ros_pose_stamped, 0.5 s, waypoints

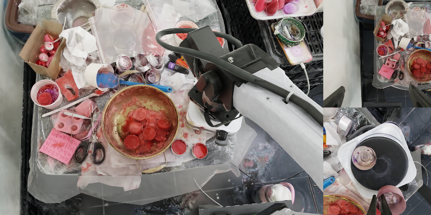R 280 -159 100, 14 -19 -97, -73 -69 3, 4. L 277 273 317, 47 -2 -88, -1 -100 2, 92. Camera 106 6 678, 29 -8 -95, -9 -99 5
right_pose: {position: {x: 0.2799, y: -0.1595, z: 0.0999}, orientation: {x: 0.913, y: -0.390, z: 0.100, w: 0.062}}
right_gripper: {position: 0.0044}
left_pose: {position: {x: 0.2767, y: 0.2733, z: 0.3165}, orientation: {x: 0.970, y: 0.000, z: 0.243, w: 0.011}}
left_gripper: {position: 0.0918}

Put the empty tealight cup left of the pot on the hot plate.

right_pose: {position: {x: 0.2868, y: -0.1722, z: 0.0839}, orientation: {x: 0.916, y: -0.380, z: 0.114, w: 0.053}}
right_gripper: {position: 0.0000}
left_pose: {position: {x: 0.2768, y: 0.2732, z: 0.3168}, orientation: {x: 0.970, y: 0.000, z: 0.243, w: 0.011}}
